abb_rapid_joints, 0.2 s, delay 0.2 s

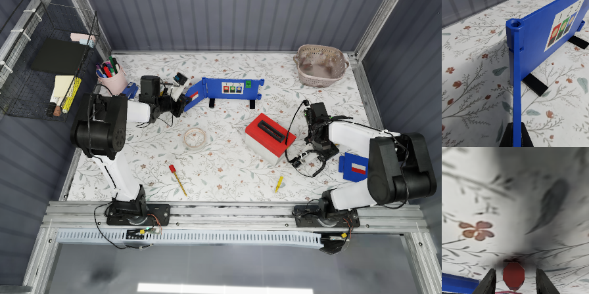R joints 10 80 36 -38 21 -111, 230 -325 17, 19 -33 -93, 87 50 0, 35. L joints -6 104 48 18 34 23, 428 165 67, 59 -62 -51, -73 -69 0, 4. Camera -196 23 840, 47 2 -88, 1 -100 -1
T_ROB_R: MoveAbsJ [10.4,80.2,36.2,-38.5,21.5,-110.7], vmax, fine, tool0;
T_ROB_R: g_MoveTo 35.3;
T_ROB_L: MoveAbsJ [-6.0,104.3,48.4,18.1,34.2,23.5], vmax, fine, tool0;
T_ROB_L: g_MoveTo 3.8;

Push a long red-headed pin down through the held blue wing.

T_ROB_R: MoveAbsJ [10.3,80.5,35.9,-37.7,21.5,-110.9], vmax, fine, tool0;
T_ROB_R: g_MoveTo 0.0;
T_ROB_L: g_MoveTo 0.0;
